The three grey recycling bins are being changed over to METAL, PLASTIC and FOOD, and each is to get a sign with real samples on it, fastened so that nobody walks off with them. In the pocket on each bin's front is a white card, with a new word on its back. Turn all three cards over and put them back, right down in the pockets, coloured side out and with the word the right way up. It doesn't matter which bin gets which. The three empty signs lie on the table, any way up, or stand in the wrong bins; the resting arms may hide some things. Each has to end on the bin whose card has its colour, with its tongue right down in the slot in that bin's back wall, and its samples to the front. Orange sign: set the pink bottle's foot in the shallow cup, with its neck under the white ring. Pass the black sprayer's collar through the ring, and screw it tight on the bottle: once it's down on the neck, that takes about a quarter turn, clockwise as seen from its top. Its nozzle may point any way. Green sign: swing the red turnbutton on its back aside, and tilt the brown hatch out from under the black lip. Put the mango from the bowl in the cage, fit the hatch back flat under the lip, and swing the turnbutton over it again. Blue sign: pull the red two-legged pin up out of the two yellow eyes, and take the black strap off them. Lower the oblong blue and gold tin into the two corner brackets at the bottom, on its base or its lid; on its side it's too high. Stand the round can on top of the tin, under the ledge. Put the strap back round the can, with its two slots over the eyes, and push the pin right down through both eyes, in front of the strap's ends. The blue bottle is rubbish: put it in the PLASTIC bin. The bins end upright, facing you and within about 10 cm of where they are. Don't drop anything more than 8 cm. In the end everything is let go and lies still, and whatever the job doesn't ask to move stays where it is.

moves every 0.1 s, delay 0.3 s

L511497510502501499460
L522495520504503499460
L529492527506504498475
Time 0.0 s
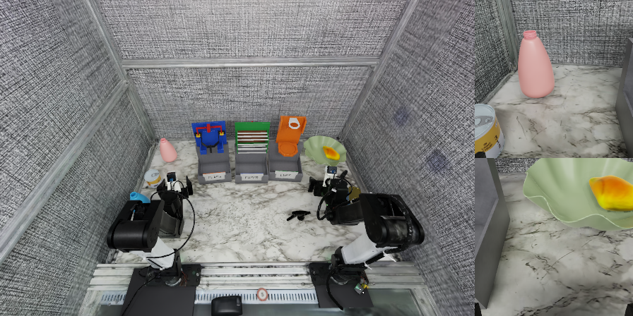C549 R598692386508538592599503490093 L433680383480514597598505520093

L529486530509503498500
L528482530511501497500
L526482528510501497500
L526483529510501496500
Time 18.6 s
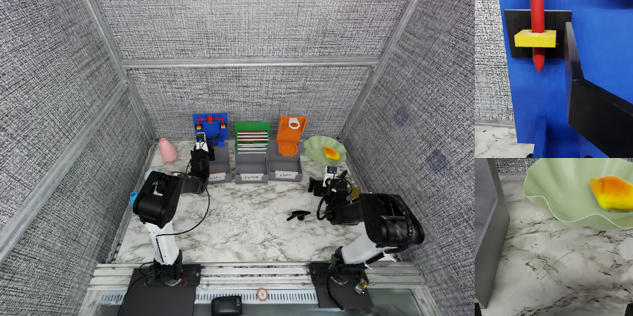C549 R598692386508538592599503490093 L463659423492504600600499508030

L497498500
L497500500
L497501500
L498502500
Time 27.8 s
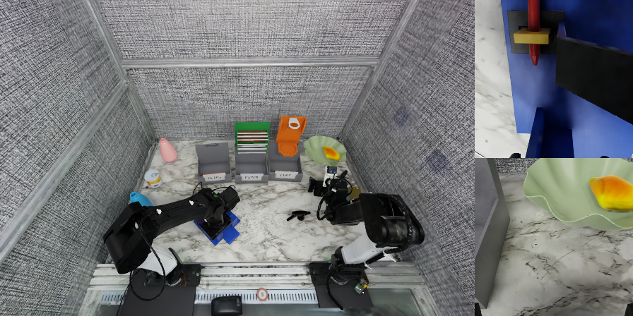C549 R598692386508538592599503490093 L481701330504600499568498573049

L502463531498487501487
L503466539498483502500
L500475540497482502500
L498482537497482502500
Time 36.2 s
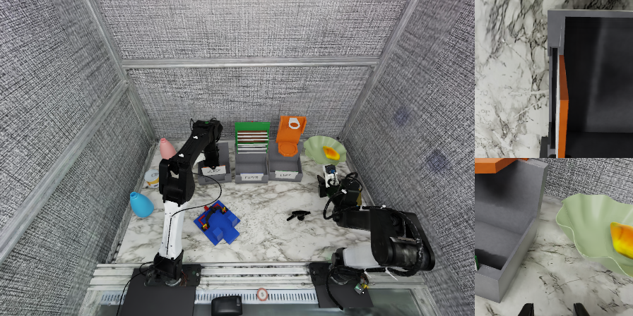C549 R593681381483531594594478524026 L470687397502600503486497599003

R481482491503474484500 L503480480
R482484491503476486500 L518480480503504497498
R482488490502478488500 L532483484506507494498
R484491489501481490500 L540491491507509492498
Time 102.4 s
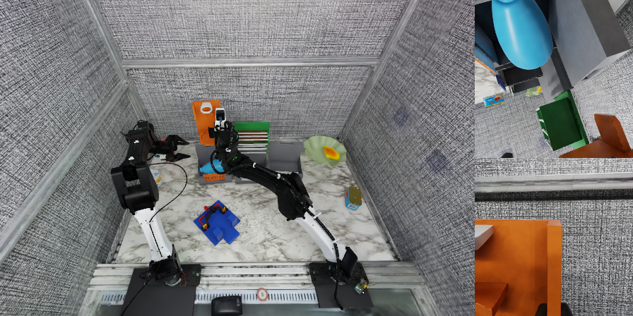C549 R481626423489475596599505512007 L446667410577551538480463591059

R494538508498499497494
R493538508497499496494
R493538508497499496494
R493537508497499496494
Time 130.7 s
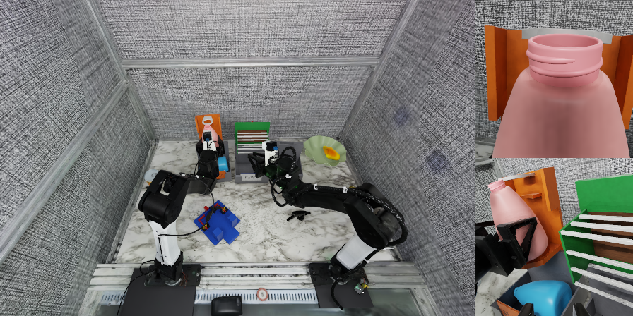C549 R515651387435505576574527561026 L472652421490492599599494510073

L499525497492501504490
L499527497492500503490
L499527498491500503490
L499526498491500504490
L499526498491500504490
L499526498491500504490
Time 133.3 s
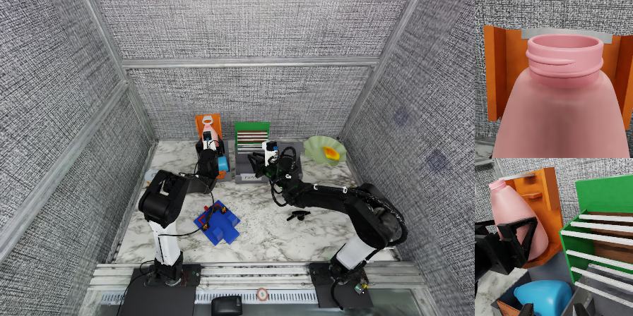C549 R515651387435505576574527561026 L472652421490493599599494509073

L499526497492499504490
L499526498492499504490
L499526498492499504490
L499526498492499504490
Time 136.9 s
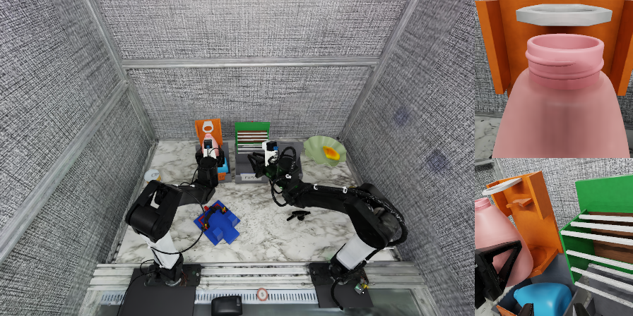C549 R515651387435505576574527561026 L472656409492503600600499509073

L501495491
L501495491
L501495493
L500495496
L500495499
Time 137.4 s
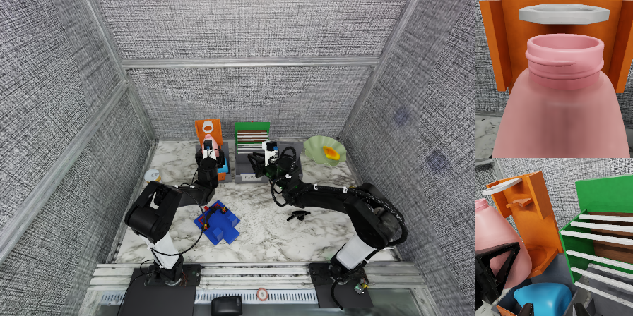C549 R515651387435505576574527561026 L473656408491503600600499509073

L500495500
L500495500
L500496500
L500496500
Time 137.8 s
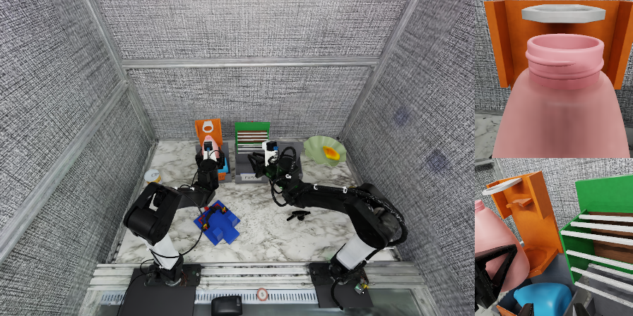C549 R515651387435505576574527561026 L473656407491503600600498509073

hold
hold
hold
hold
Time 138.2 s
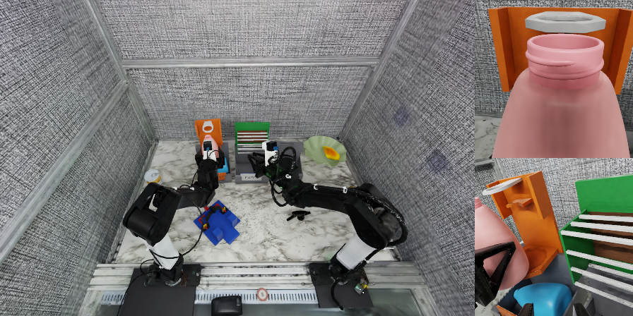C549 R515651387435505576574527561026 L473655407491502600600498509073

L500503502502500501490
L500506503503500501490
L499507503
L499514505
L499517506500500503490
L499517508
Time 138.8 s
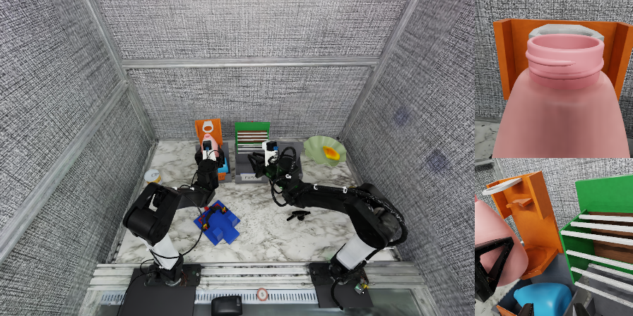C549 R515651387435505576574527561026 L473653407491497600600496509073

L499516509
L498513507498500502490
L498510506
L499509506
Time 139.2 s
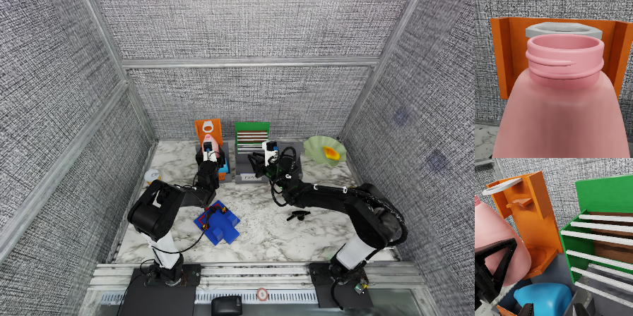C549 R515651387435505576574527561026 L473655408491496599600496509073

L499510506
L499510506
L499510506
L499509505
L500504503
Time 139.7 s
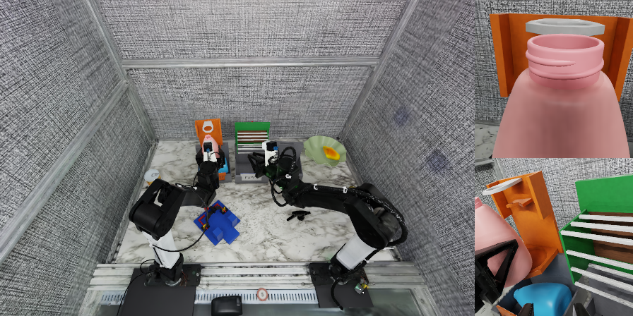C549 R515651387435505576574527561026 L473655408491496599600496509073

L501504502
L501504501
L500504501
L500504501
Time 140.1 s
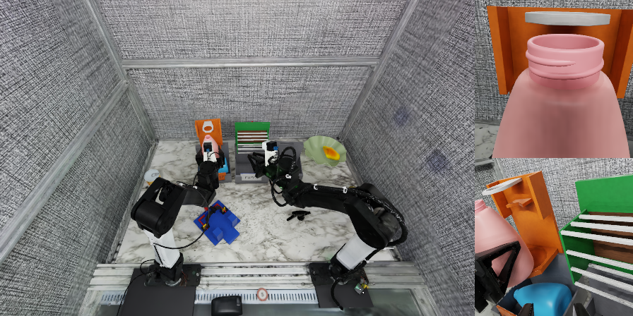C549 R515651387435505576574527561026 L472656409491496599600497509073

L500504500
L500504500
L500504500
L500504500
L500504500
L500504500
L500504500
L500504500
L500504500
L500504500
L500504500
L500504500
L500504500
L500503502
L499503505
L499502507
L499502508
L499501508
L498501508
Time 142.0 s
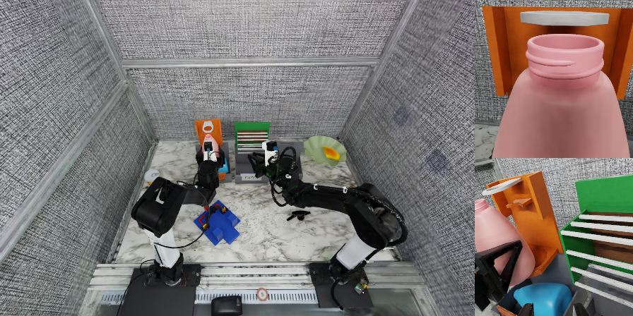C549 R515651387435505576574527561026 L473656411491496600600498509073

L498501509
L498501509
L498501509
L498501509
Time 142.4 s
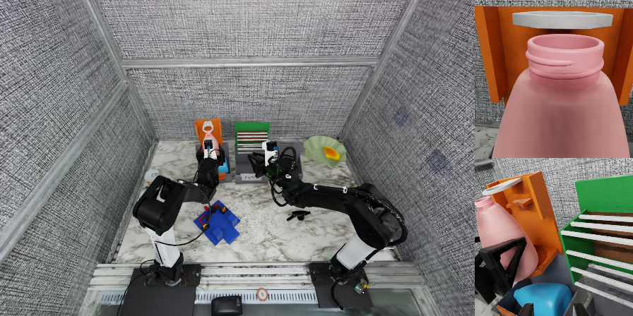C549 R515651387435505576574527561026 L472656413491497600600498509073

L498501509
L497501509
L497501509
L497501509
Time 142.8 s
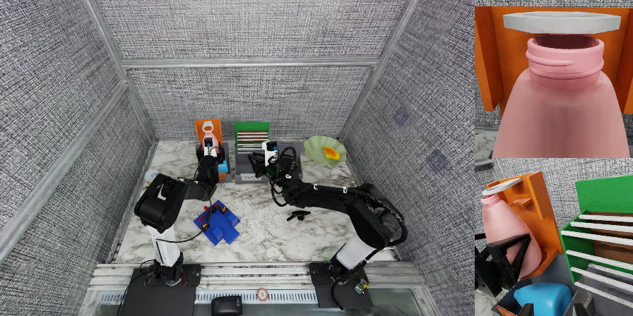C549 R515651387435505576574527561026 L472656416491497600600498509073

L498501508
L498501507
L499500507
L499500507
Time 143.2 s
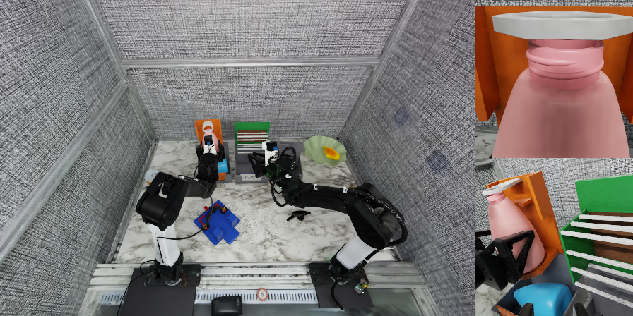C549 R515651387435505576574527561026 L472656418491497600600498509073

L499499505
L499499502
L498499501
L498500501
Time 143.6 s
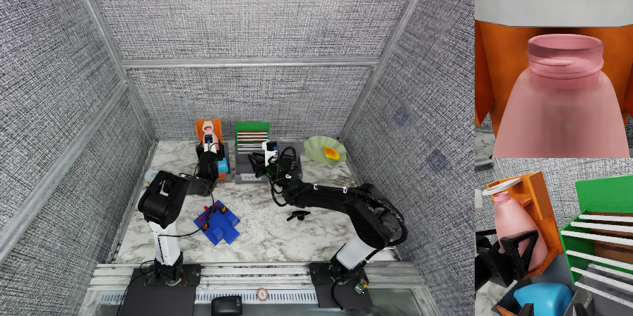C549 R515651387435505576574527561026 L472657420491498600600499509073

L499503501
L499506501
L499506501
L500500500500500500490
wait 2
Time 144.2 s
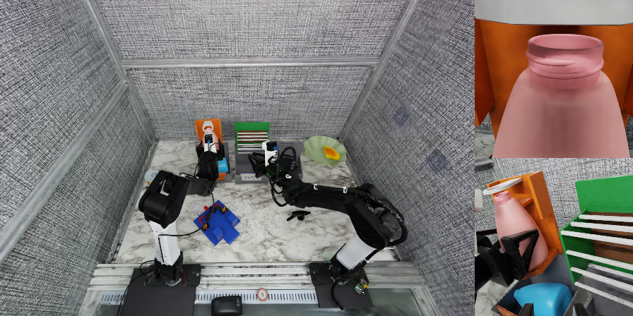C549 R515651387435505576574527561026 L472657420491498600600498509073

hold
R514501502496501495500 L500501500500500500521
R530501504492503490500 L500501500500500500521
R530501504492503489500 L500500500500500500519
R532504503490502486500 L501492489503500498500
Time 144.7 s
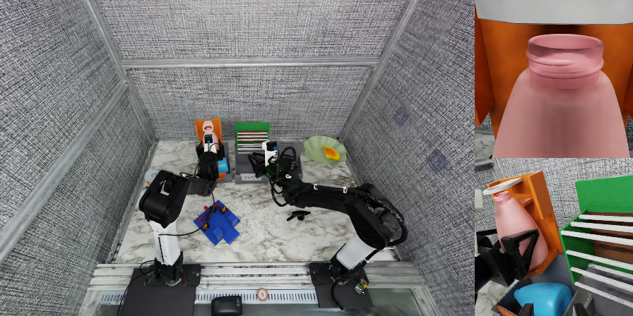C549 R515651387435505576574528561026 L472657420491498600600498509074

R531511503487501483500 L502487478506500497500
R524513502487500485500 L503485476506500497500
R515509500491499489500 L504476471509500496500
R502509496494497493500 L505467468511500495500
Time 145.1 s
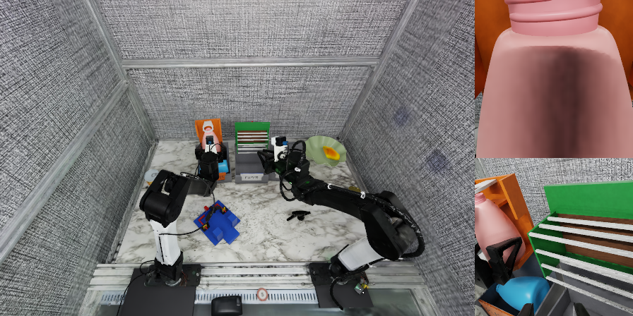C549 R529649390442519579581524554026 L471665418491507599600503509092

R497509496496497495500 L509464464509501495460
R496503497498498497500 L513463464506503494460
R496500498 L523459469501508493465
R497499499 L529463472495511493485
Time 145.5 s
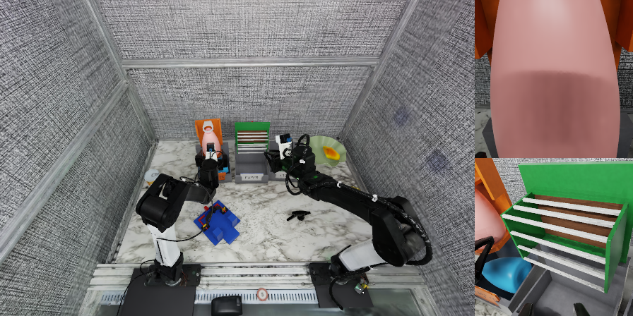C549 R532651390444527578583522552026 L474665409494507600600503506064

R497497499 L523473480495509494492
R497496500 L527477482492512495500
R497497500 L532478482489514495500
R498498499 L529477484492512495500
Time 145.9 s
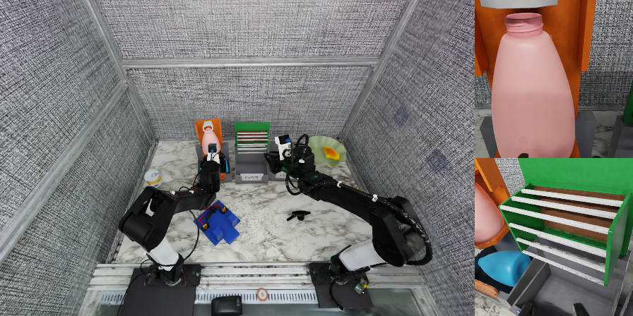C549 R532652390444528578583521552026 L481656401503512599600500497039

L532470481492514493500
L534472479490515493500
L529476482492513494500
L532471479492514493500
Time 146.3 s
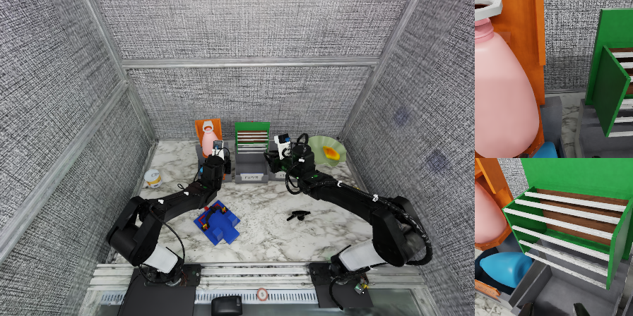C549 R531651390443528577582521553026 L490654397516525595599497484039

L533472476491515493500
L527473480493513494500
L528469477495514492500
L527469474494516491500
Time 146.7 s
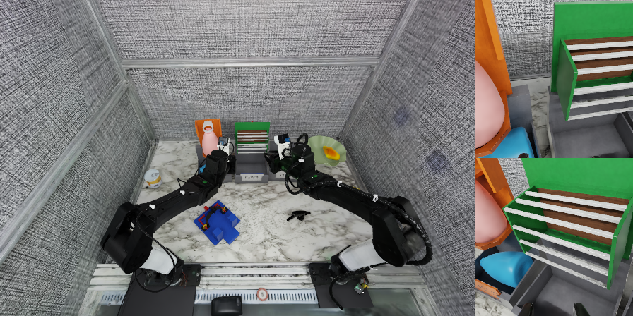C549 R531651390443528577582521553026 L500651392530537588595491472039

L530467468495519489500
L531464465497521487500
L527465461500522486500
L525466460501522485500
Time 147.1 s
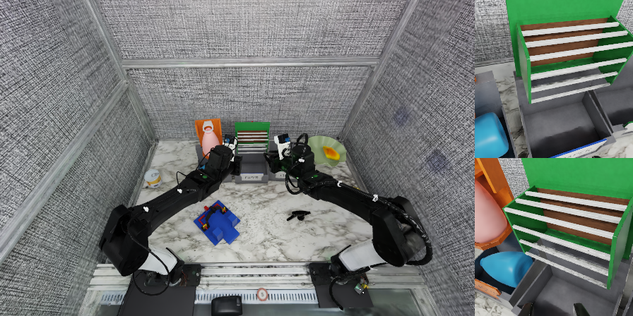C549 R531651390443528577582521553026 L506649386541545579591485461039

L520468458504523483500
L516473456506523482500
L512478455508523481500
L511473456511523479500
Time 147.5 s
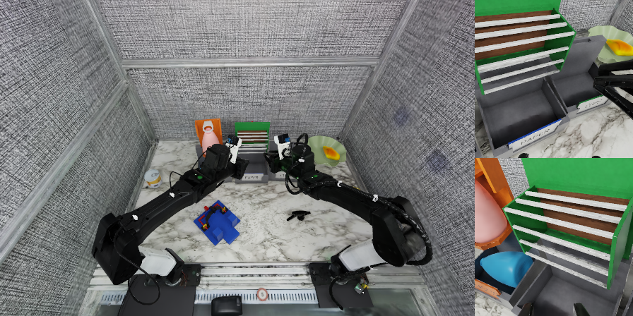C549 R531651390443528577582521553026 L512644375560543567579474445039

L509468457513523477500
L508464458515523475500
L507464458516523475500
L507465457516523475500
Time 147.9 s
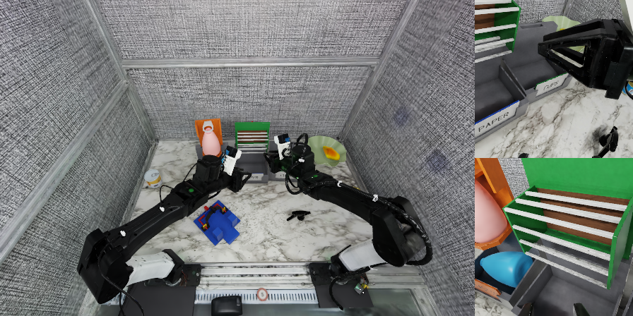C549 R531651390443528577582521553026 L514646359580533550560464428039

L510470460516521478500
L513473462517520480500
L518483469517517484500
L523491473517515487500
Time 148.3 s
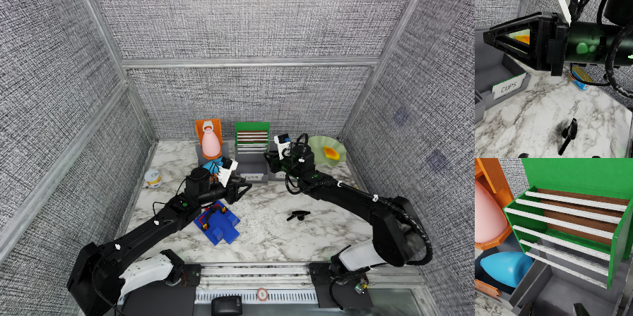C549 R531651390443528577582521553026 L515646347592516534538459417039

L527501482516512491500
L528506488516508494500
L524501493516505494500
L524501497517503495500
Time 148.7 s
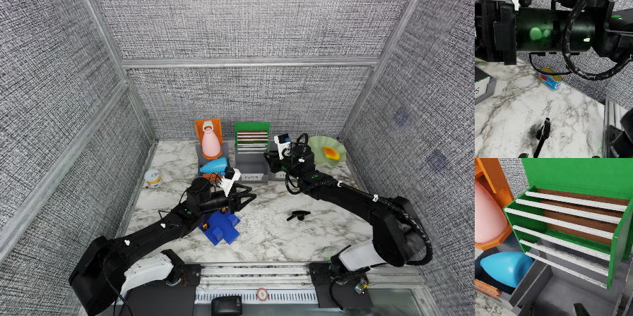C549 R531651390443528577582521553026 L521651341597511522525461411039

L524503501517501496500
L527508503517500497500
L519497503515500496500
L521494505516499495500
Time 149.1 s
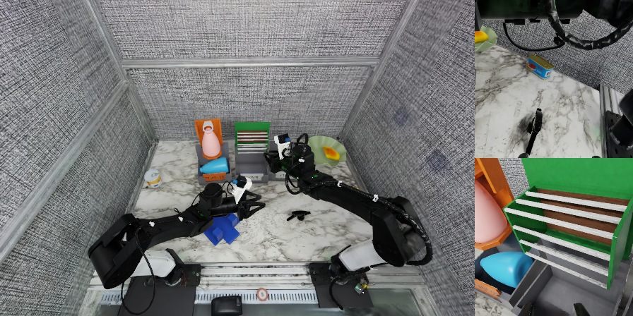C549 R531651390443528577582521553026 L531664338598514515519466408039

L524492507517499495500
L531501507516500496500
L523495506514500495500
L523494507515500495500
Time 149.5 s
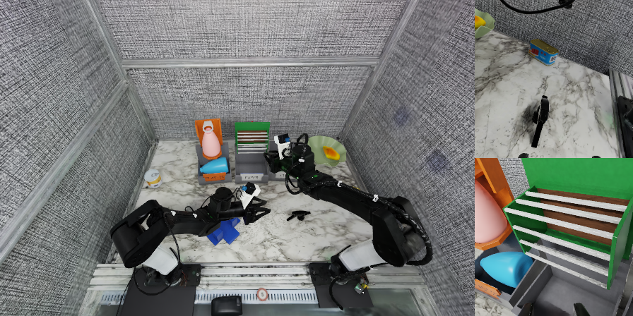C549 R531651390443528577582521553026 L536672339597518515520472406039

L526494507515500495500
L533502507515501496500
L525498505513500496500
L524498506513500496500
